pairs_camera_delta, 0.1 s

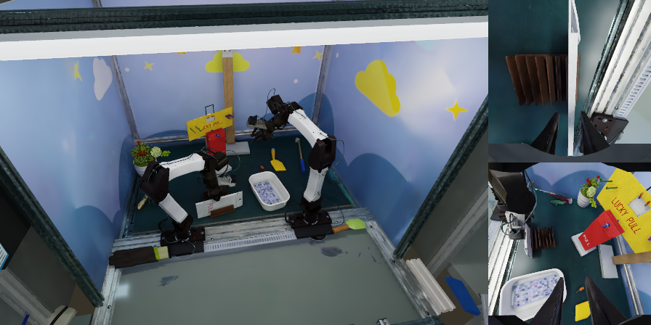R 48 -119 1306, -72 48 50, -14 -81 57, 33. L -133 164 1294, 12 74 66, 36 59 -72, 32. Camera 1051, 0 -78 -62

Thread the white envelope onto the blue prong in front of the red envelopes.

R: position x=+0 y=+0 z=+0 rotation rx=-0.1 ry=+0.0 rz=+0.0 grip=+1 | L: position x=+0 y=+15 z=+8 rotation rx=-1.4 ry=-0.3 rz=+0.4 grip=+1
